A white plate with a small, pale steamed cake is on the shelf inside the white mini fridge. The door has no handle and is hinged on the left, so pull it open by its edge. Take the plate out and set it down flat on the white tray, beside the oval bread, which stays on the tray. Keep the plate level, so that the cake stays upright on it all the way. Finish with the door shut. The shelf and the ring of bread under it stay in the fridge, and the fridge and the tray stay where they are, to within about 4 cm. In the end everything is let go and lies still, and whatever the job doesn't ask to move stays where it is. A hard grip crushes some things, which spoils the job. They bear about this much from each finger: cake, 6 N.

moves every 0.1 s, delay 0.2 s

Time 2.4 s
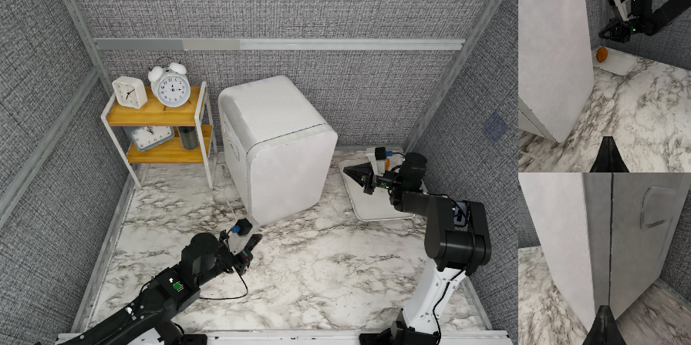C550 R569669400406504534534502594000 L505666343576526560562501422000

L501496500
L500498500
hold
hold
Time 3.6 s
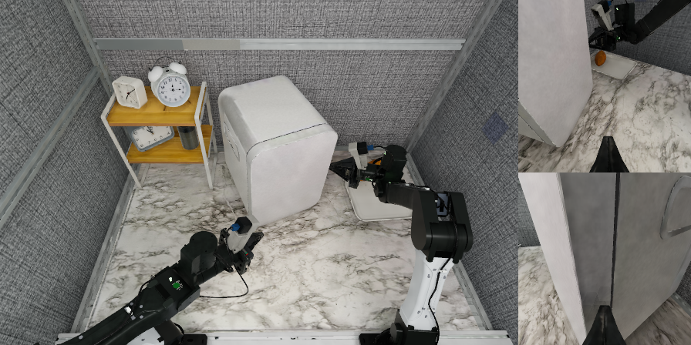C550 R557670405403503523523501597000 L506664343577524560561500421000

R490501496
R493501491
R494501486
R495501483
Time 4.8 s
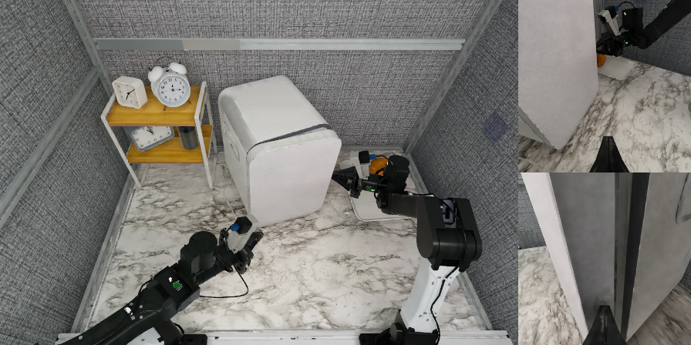C550 R558673397404505529529505596000 L506663343577524560561500421000

R509491495503494500500
R506490505503496500500
R503491512503498500500
R501499513
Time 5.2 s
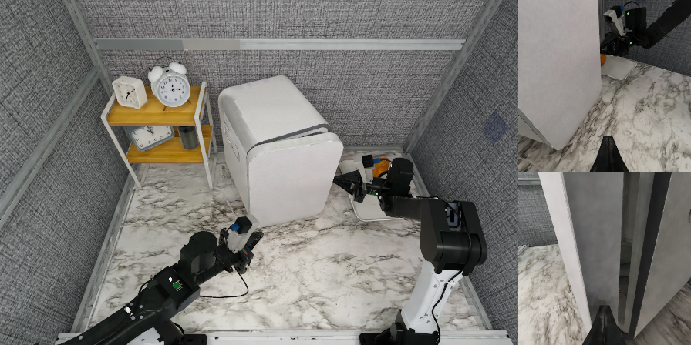C550 R560671394403504523524503597000 L506663343577524560561500421000

R500505511
R500504510
R500501509
R499500509
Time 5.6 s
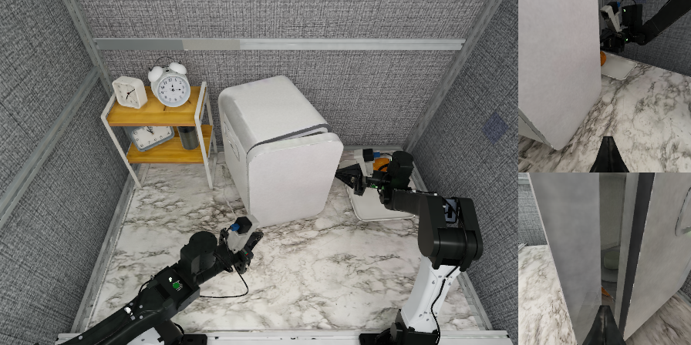C550 R560670398403503523523500597000 L506663343577524560561500421000

R499502506
R498503506497501500500
R498503507497501500500
R499503506497501500500
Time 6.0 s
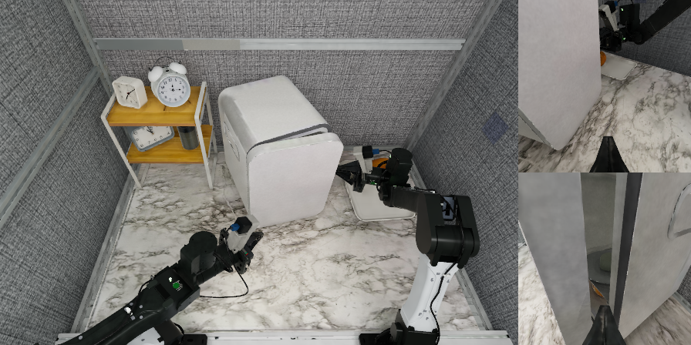C550 R560670400403503523523499597000 L506663343577524560561500421000

R500503505497502500500
R501504502497502500500
R501503502497502500500
R501503502497502500500
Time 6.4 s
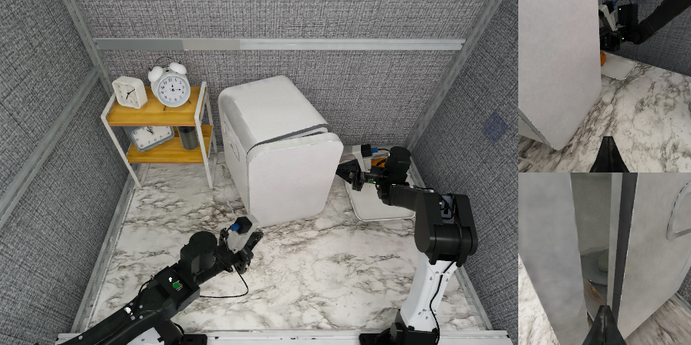C550 R559670402402503522522500598000 L506663343577524560561500421000

R501503502497502500500
R501503502
R500502501
hold
hold
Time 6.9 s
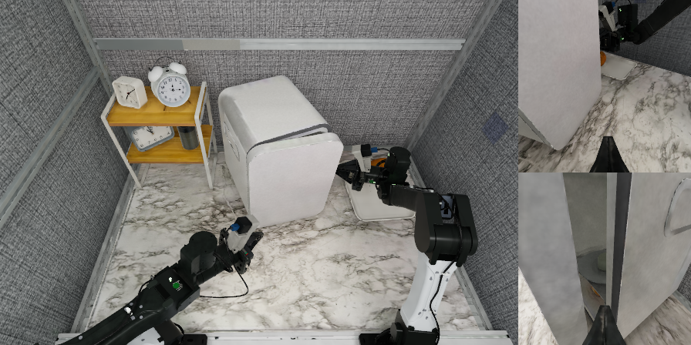C550 R559670402403503523523501597000 L506663343577524560561500421000

hold
hold
R488501498
R476500497
R474501487
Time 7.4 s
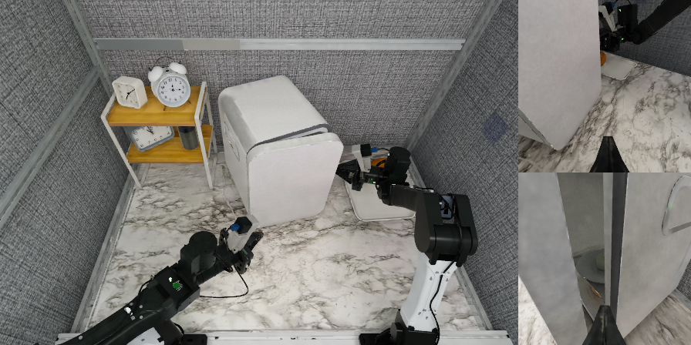C550 R559670402403504524524502597000 L506663343577524560561500421000

R479500479
R494496465503501499500
R502486453506501498500
R504479441510500496500
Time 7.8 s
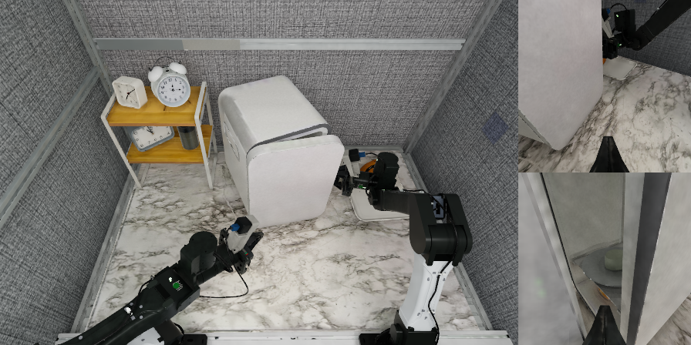C550 R552675398403505523523508597000 L506664343577524560561500421000

R504480434511499494500
R499486430512498493500
R495493429512498492500
R487499430513498491500
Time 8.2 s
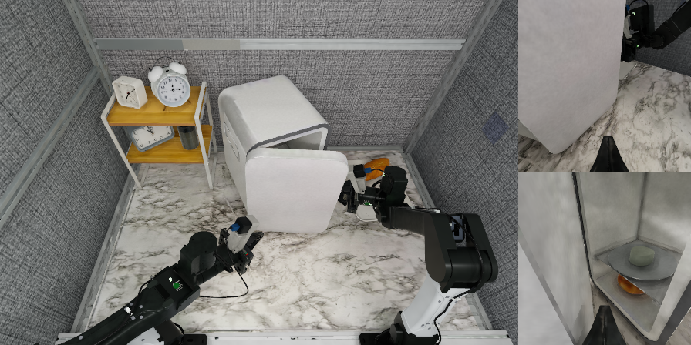C550 R552672380403508524525504597000 L506664343577524560561500421000

R481501432515498490500
R474502435517497489500
R471502440519497488500
R471503451519498489500
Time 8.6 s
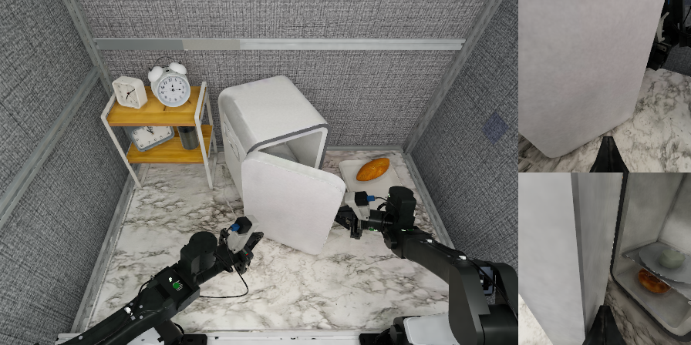C550 R548670357404514524523491597000 L506664343577524560561500421000

R472504460518499489500
R475506470517500490500
R478506476516501491500
R501508501521505489500
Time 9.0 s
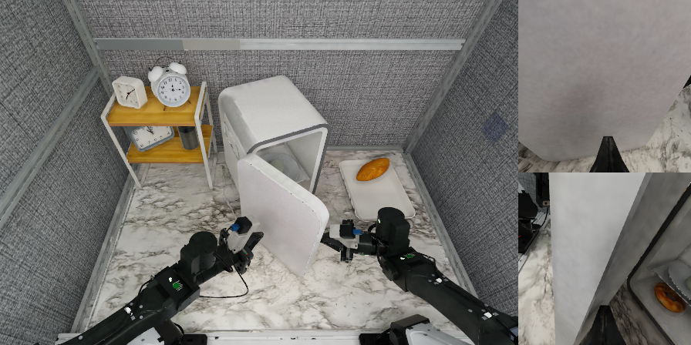C550 R537670340404519521514470594000 L506664343577524560561500421000

R522510523527508487500
R535510541532510485500
R535509545535508484500
R524504547536504482514
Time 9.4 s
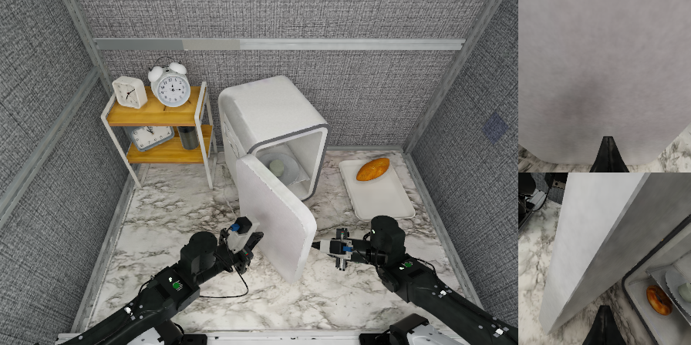C550 R537673340408525528514452587000 L506664343577524560561500421000

R515497553538502481507
R504490562539500480506
R498488569539500479500
R495487574539501478506
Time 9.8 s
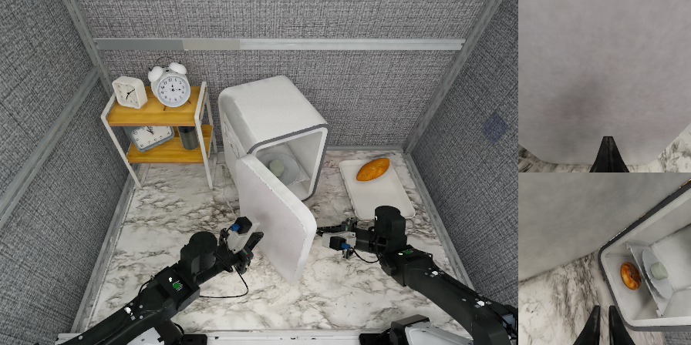C550 R544679354415533541507430571008 L506664343577524560561500421000

R493487575538501478505
R492487569536501479507
R492487563533501481505
R495487547527501485500
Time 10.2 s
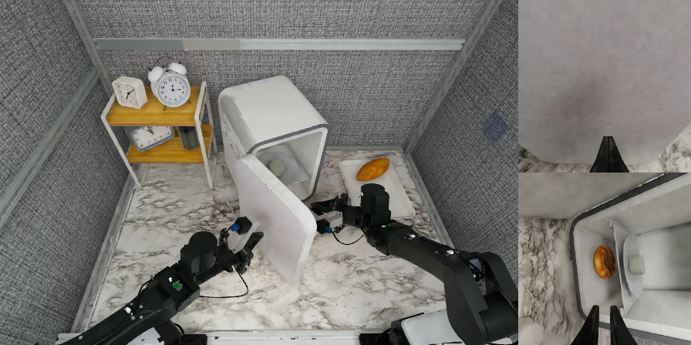C550 R543681376423538551490413549013 L506664343577524560561500421000

R497486535521500489500
R499485520516500494500
R499485512512499497500
R498486507509499499500
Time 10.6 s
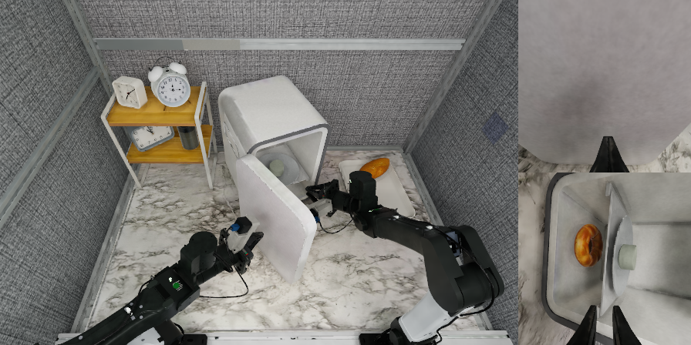C550 R541682390429538559477408532016 L506664343577524560561500421000

R498487505507499499500
R498487505507499500500
R498487505506499500500
R498488504506499501500
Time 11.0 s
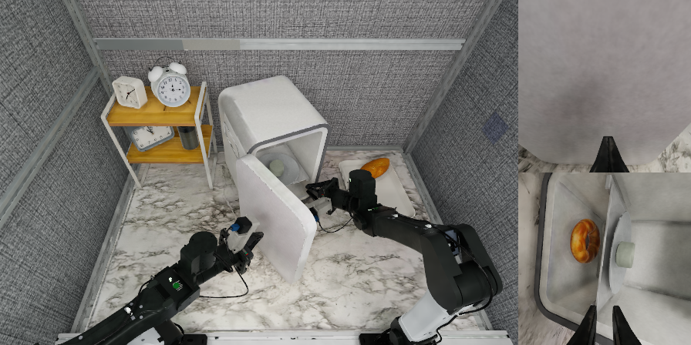C550 R541681391430537561475407528016 L506664343577524560561500421000

R498491503504499501500
R499495501
R499498500
hold
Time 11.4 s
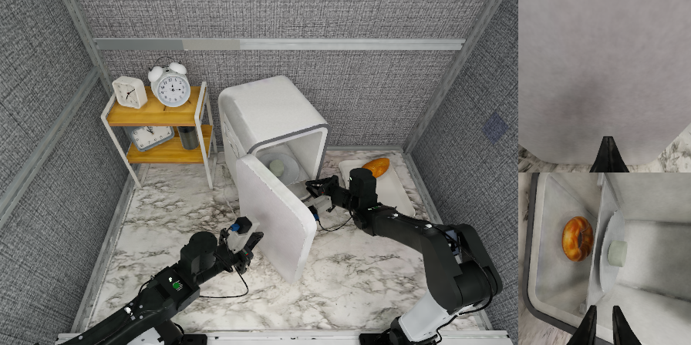C550 R541678393430534562475406523016 L506664343577524560561500421000

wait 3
R491505507
R483511514
R478516520500500501500
R480518520
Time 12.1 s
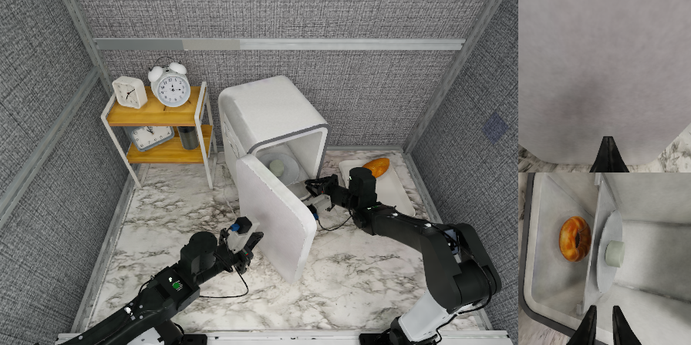C550 R539678394429533562475406522016 L506664343577524560561500421000

R489511516501503501500
R492503514501504501500
R493500513501504501500
R492501514500504501500
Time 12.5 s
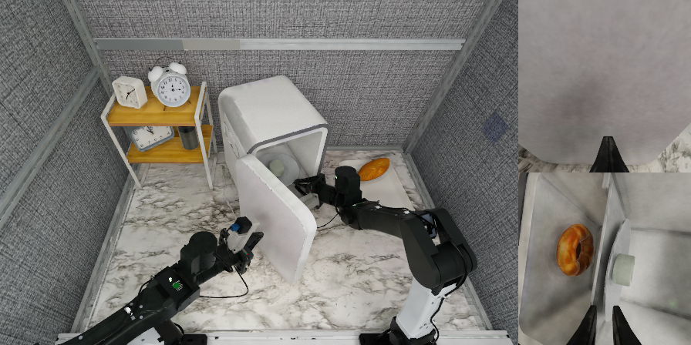C550 R532684398427534560474406522016 L506664343577524560561500421000

R492505513499503501500
R495506510499503501500
R499505506499503501484
R501504504499503500484
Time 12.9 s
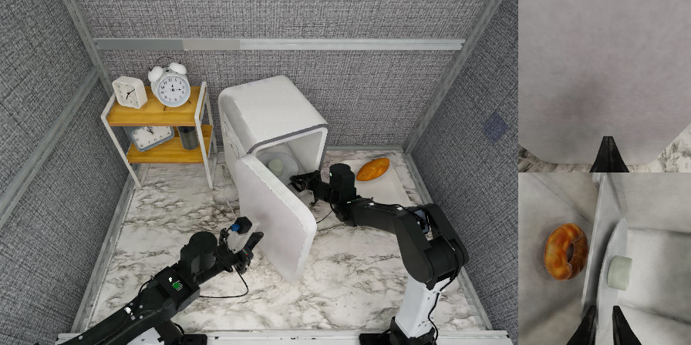C550 R529683402427532561475405520016 L506664343577524560561500421000

R502502503499503500495
R502502503499503500500
R502499503500503501500
R502495503500503501500
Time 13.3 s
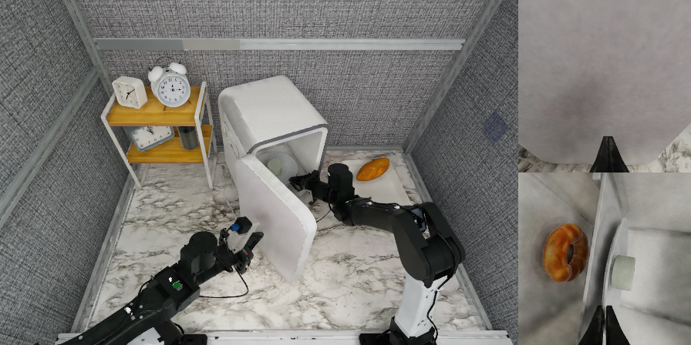C550 R528684402428532561475405521004 L506664343577524560561500421000

R502492503501503502497
R502488503502502502497
R502489503502502502497
R502489503502502502497
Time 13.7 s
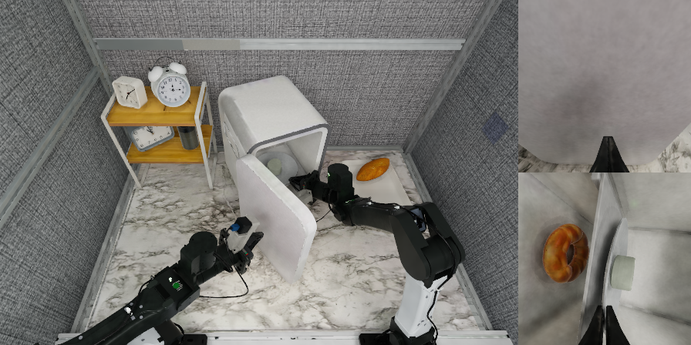C550 R528684402428532561476405521004 L506664343577524560561500421000

R502489503502502502497
R502489503502502502497
R502488503502502501497
R502488503502502501497
